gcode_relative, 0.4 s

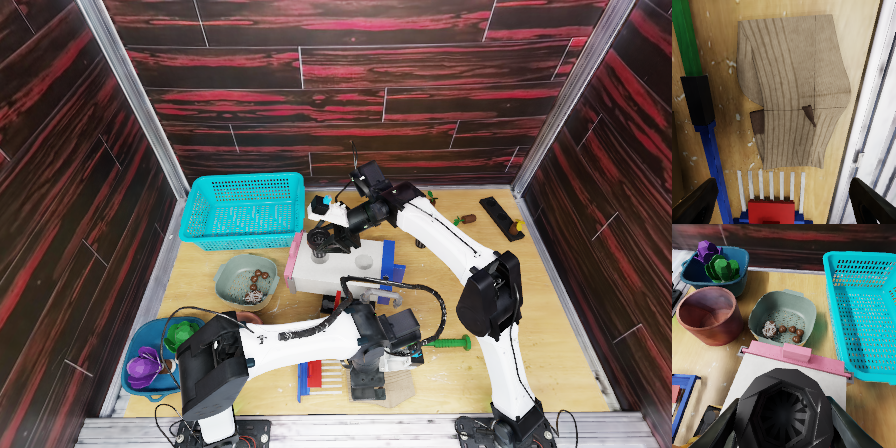R 378 93 214, -7 82 -57, 100 9 1, 56. L 118 -8 78, 3 -7 -100, -100 -3 -3, 94. Camera -117 52 882, 63 0 -78, -1 -100 -1

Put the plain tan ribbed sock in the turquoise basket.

T1 G91 G1 X-0.1 Y0.1 Z0.1 A0.0 B0.0 C0.0 S15.7
T2 G91 G1 X-0.2 Y-0.6 Z-1.0 A0.0 B0.2 C0.3 S95.0
